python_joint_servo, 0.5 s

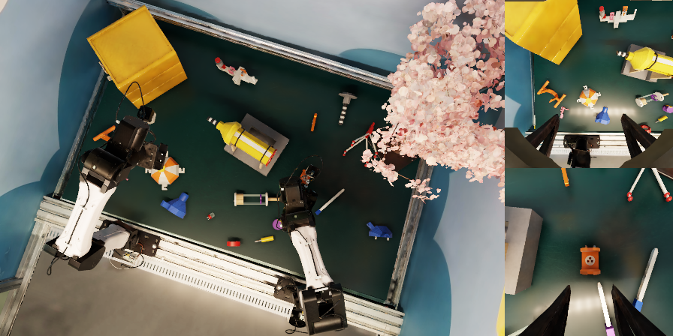R joints 29 89 50 -26 19 33, 327 -186 61, 51 -8 -86, -15 -99 0, 56. L joints -10 83 103 -87 -3 -10, 286 264 298, 40 0 -92, 0 -100 0, 91. Camera 173 -67 1404, 12 4 -99, 30 -95 0
right.servo_j([0.505, 1.545, 0.873, -0.454, 0.329, 0.582])
right.gripper.move(0.056)
left.servo_j([-0.173, 1.442, 1.806, -1.519, -0.057, -0.172])
left.gripper.move(0.091)

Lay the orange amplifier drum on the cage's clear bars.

right.servo_j([0.495, 1.568, 0.877, -0.430, 0.323, 0.569])
right.gripper.move(0.057)
